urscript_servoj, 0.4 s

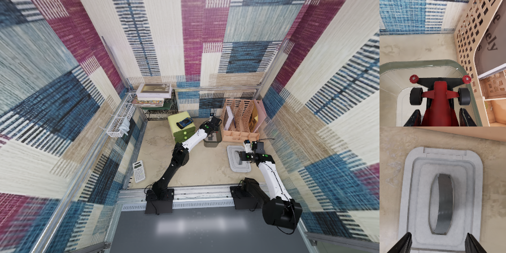R joints -12 51 39 -48 -5 -8, 225 -339 122, 48 -2 -88, -4 -100 0, 53. L joints -47 144 142 -39 -19 -30, 490 -138 180, 72 -31 -62, -23 -95 21, 40. Camera -118 75 925, 63 0 -78, -3 -100 -2
servoj([-0.2047, 0.8925, 0.6754, -0.8354, -0.0885, -0.1447]) # right
rq_move(106) # right
servoj([-0.8213, 2.5077, 2.4870, -0.6721, -0.3321, -0.5197]) # left
rq_move(143) # left

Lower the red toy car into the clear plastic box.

rq_move(110) # right
servoj([-0.8152, 2.5442, 2.4358, -0.6298, -0.3239, -0.5211]) # left
rq_move(156) # left
